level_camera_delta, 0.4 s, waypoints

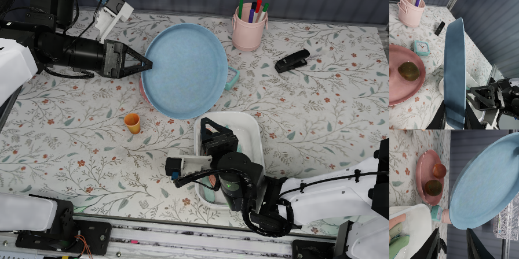R 24 569 334, -35 16 92, 0 -98 17, 35. L -103 459 421, 87 45 20, 46 -58 -67, 22. Camera 703, 0 87 50, 100 0 0

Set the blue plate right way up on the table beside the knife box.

R486498508499498509499 L501499499500501499494
